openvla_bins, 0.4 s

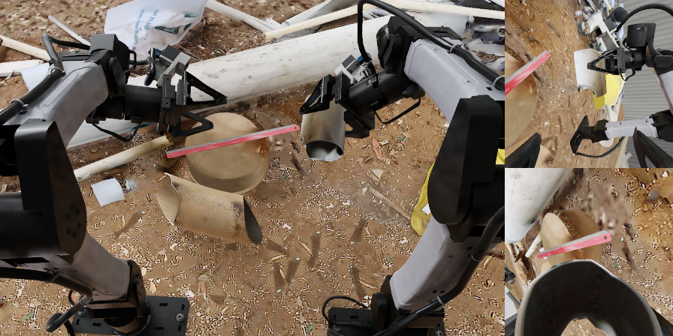R 130 -92 713, -65 29 70, 74 43 51, 81. L -70 -96 639, 95 6 31, 31 -33 -89, 87. Camera 699, 0 -54 -84

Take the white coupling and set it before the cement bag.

163 151 148 111 179 109 168 114 134 133 147 129 155 233
